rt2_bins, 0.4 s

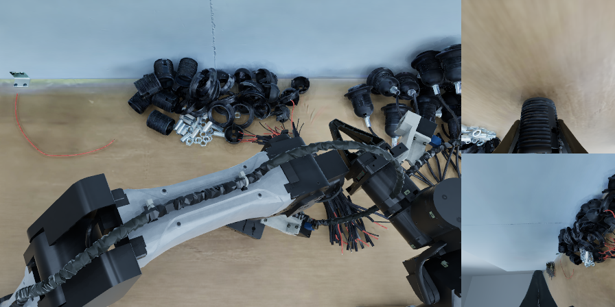R 284 -162 188, 84 55 -4, -3 -2 -100, 0. L 198 -12 37, 11 31 -94, -94 34 1, 38. Camera 54 -5 687, 35 0 -93, 0 -100 0

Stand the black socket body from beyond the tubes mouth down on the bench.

0 127 128 128 128 128 128 255 128 128 128 128 128 128 165
